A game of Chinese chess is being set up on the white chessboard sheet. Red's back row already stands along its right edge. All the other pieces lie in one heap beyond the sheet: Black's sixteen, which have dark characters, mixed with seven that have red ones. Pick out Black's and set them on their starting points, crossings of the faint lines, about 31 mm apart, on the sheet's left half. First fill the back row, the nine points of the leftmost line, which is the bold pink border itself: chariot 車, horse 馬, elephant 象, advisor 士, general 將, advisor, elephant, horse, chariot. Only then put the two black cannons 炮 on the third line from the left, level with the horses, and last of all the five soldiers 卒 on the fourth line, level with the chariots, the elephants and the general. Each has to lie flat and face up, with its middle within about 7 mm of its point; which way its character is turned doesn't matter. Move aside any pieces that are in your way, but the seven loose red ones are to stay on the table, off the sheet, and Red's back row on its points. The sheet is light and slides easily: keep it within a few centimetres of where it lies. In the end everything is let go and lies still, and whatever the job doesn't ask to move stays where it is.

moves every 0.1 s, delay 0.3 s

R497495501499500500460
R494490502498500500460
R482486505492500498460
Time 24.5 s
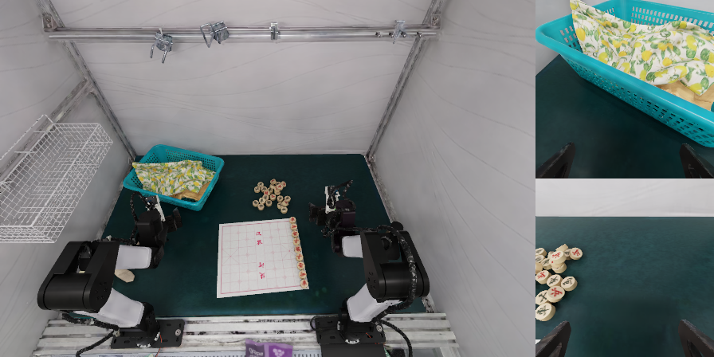C550 R553702383486543589599507513094 L401704375477542588597499525094

R470481507487499497480
R462486507481499496490
R464498503476501496500
R479511494477504496500
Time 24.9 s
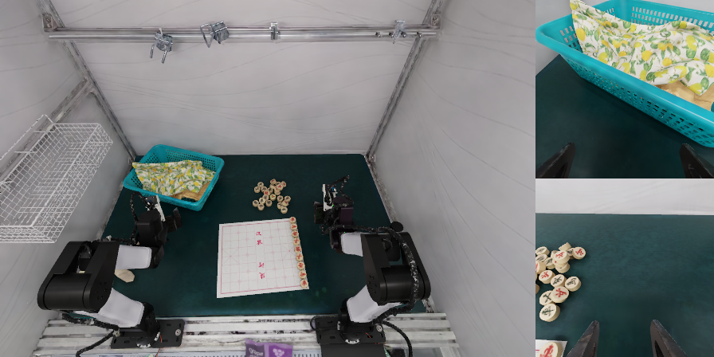C550 R549699385484547587599506515040 L401704375477542588597499525094

R480523492474504495500
R477529491471504494500
R481523494477504495500
R476519494478503495500
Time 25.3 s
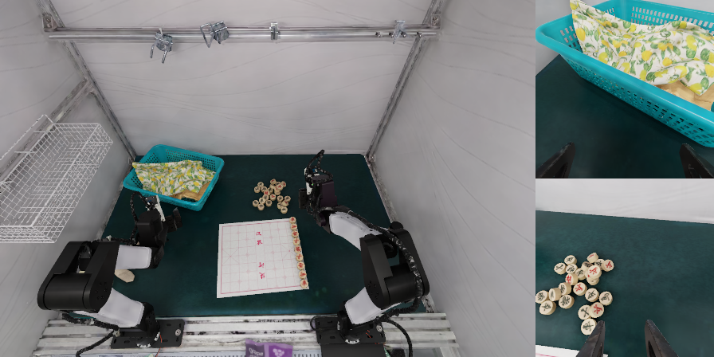C550 R535691390482558580598505518035 L401704375477542588597499525094

R480521492478503495500
R482521495479503495500
R484522492482503496500
R490523489484503496500
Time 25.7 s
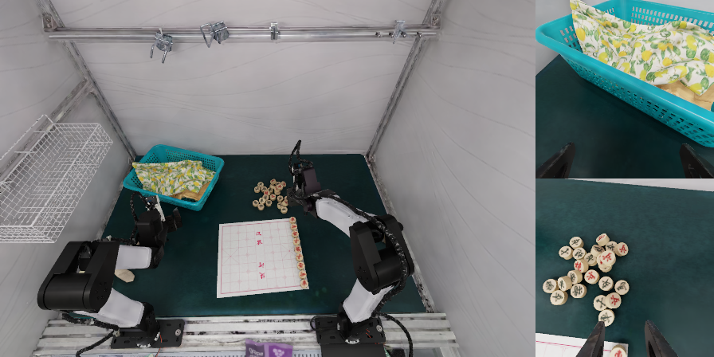C550 R525696391485574566598505518035 L401704375477542588597499525094

R492522490486503496500
R494519492489502496500
R497513493492502497500
R500512493494502497500
